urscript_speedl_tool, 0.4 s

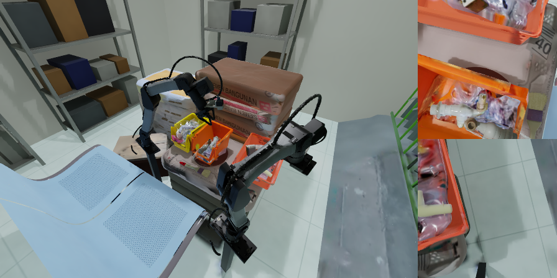R 340 546 474, 34 88 33, 69 1 -73, 92. L 15 551 782, 51 84 -20, -32 -3 -95, 52. Camera 841, 0 66 75, 100 0 0

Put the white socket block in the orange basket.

speedl(in_tool([0.000, 0.000, 0.000, 0.00, 0.00, 0.00]), a=5) # right
rq_move(0) # right
speedl(in_tool([-0.021, 0.001, -0.031, 0.03, -0.06, 0.00]), a=5) # left
rq_move(112) # left
